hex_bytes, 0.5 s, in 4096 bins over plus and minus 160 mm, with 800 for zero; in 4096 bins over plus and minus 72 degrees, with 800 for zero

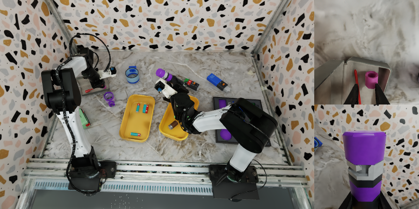R 53 653 502, -17 3 98, 70 -70 14, 35. L -327 809 599, 11 98 19, 44 13 -89, 24. Camera 842, -2 87 50, 100 2 0

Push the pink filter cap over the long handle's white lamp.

800800800800800800C6380580C81A800800800BC2
